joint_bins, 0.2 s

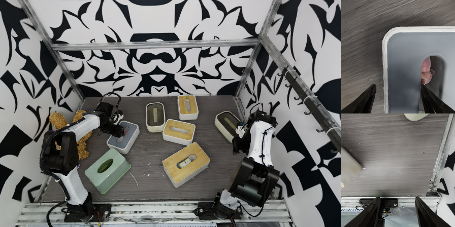R joints -28 85 76 -84 0 -26, 216 -416 155, -2 2 -100, -4 -100 -1, 60. L joints -8 108 77 -42 4 13, 409 238 53, 27 -10 -96, -37 -93 0, 75. Camera -133 -87 888, 63 0 -77, -1 -100 -1

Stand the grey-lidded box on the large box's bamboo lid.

128 128 128 128 128 128 161 128 128 127 128 128 128 202
